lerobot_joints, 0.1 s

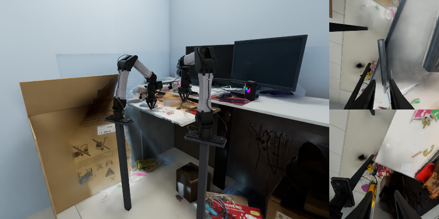R joints 44 91 81 -78 0 -51, 199 -106 158, -1 2 -100, 100 10 0, 42. L joints -17 104 66 -53 1 -109, 296 224 32, -3 1 -100, 100 4 -3, 27. Camera -828 -527 450, 83 46 -31, 48 -88 -2
{"right_j1.pos": 44.3, "right_j2.pos": 91.3, "right_j3.pos": 80.5, "right_j4.pos": -77.7, "right_j5.pos": -0.4, "right_j6.pos": -51.0, "right_grip.pos": 45, "left_j1.pos": -17.1, "left_j2.pos": 104.2, "left_j3.pos": 66.1, "left_j4.pos": -53.1, "left_j5.pos": 0.8, "left_j6.pos": -109.1, "left_grip.pos": 29}

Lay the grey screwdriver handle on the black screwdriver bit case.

{"right_j1.pos": 44.3, "right_j2.pos": 91.3, "right_j3.pos": 80.5, "right_j4.pos": -77.7, "right_j5.pos": -0.4, "right_j6.pos": -51.0, "right_grip.pos": 46, "left_j1.pos": -17.4, "left_j2.pos": 103.1, "left_j3.pos": 65.3, "left_j4.pos": -51.9, "left_j5.pos": 1.1, "left_j6.pos": -110.4, "left_grip.pos": 29}
